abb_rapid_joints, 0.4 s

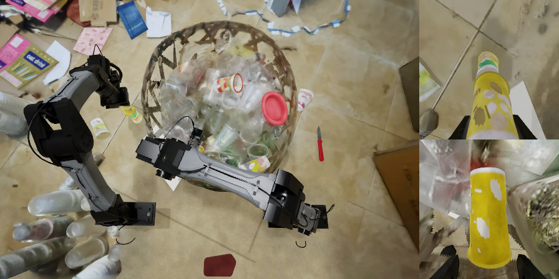R joints 69 126 114 -79 6 89, 167 76 292, 9 -7 -99, -34 -94 3, 59. L joints 9 131 96 -52 0 -1, 436 381 181, 6 0 -100, 17 -98 1, 43. Camera 82 2 964, 25 1 -97, 1 -100 -1
T_ROB_R: MoveAbsJ [69.3,125.9,113.6,-79.4,6.3,88.7], vmax, fine, tool0;
T_ROB_R: g_MoveTo 59.1;
T_ROB_L: MoveAbsJ [9.4,130.9,96.1,-52.0,0.5,-0.7], vmax, fine, tool0;
T_ROB_L: g_MoveTo 43.2;

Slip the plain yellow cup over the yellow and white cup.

T_ROB_R: MoveAbsJ [68.2,124.4,110.4,-76.9,4.3,87.2], vmax, fine, tool0;
T_ROB_R: g_MoveTo 58.3;
T_ROB_L: MoveAbsJ [10.0,133.8,100.4,-52.8,0.6,0.4], vmax, fine, tool0;
T_ROB_L: g_MoveTo 41.8;
